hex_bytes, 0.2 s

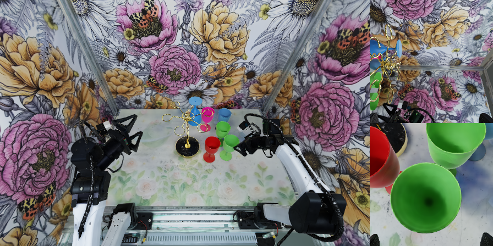R 293 685 447, -42 77 48, 76 1 65, 92. L -175 443 361, 52 1 86, 1 -100 0, 93. Camera 878, 0 76 65, 100 0 0

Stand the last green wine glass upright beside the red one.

done
